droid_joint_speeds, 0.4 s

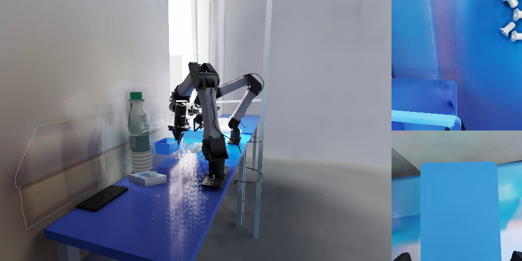R joints 16 60 37 -41 12 21, 238 -272 88, 45 -8 -89, -14 -99 1, 92. L joints -47 106 79 -58 -3 44, 251 60 71, 9 -1 -100, -100 3 -9, 3. Camera -152 1117 350, 27 -94 -19, -96 -28 0

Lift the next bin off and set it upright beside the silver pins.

[-0.05, 0.20, -0.11, 0.31, -0.07, -0.05, 0.00, -0.04, 0.05, -0.11, 0.16, 0.01, -0.04, 1.00]
